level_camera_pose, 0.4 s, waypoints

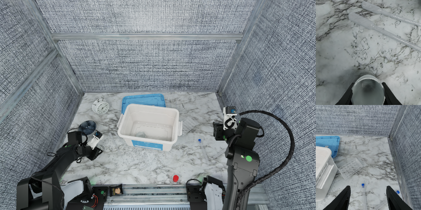R 291 571 365, 3 51 86, 100 -4 -1, 54. L -359 847 358, 24 87 44, 86 2 -51, 42. Camera 877, 0 77 64, 100 0 0
R573643341503551586600496499054 L410712339524587544586502449042

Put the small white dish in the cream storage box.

L412700340525586544586501448000
